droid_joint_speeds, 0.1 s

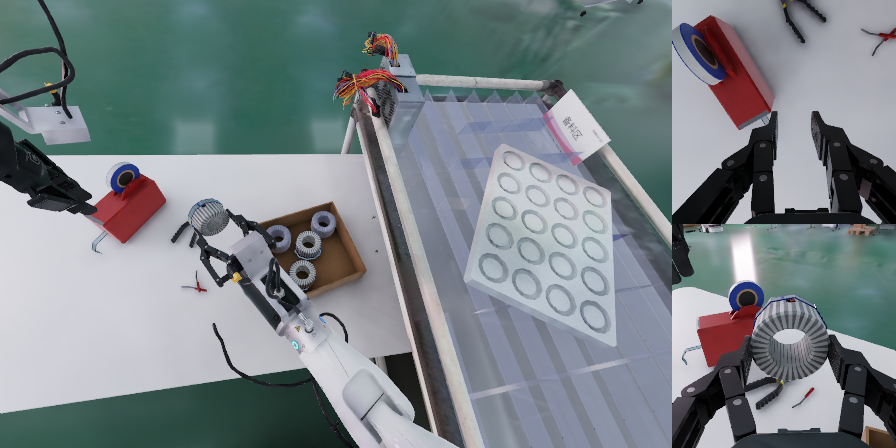R joints 22 -84 -37 69 177 23 91, 426 125 196, 78 61 -13, 61 -79 -1, 62. L joints -122 44 109 -48 70 72 -30, 458 339 213, 10 -15 -98, -88 -48 -1, 28. Camera 147 -4 717, 46 -18 -87, -9 -98 15

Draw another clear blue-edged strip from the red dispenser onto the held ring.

[0.00, 0.00, 0.00, 0.00, 0.00, 0.00, 0.00, 0.54, 0.29, -0.20, -0.01, 0.04, -0.05, -0.34, -0.24, 0.74]
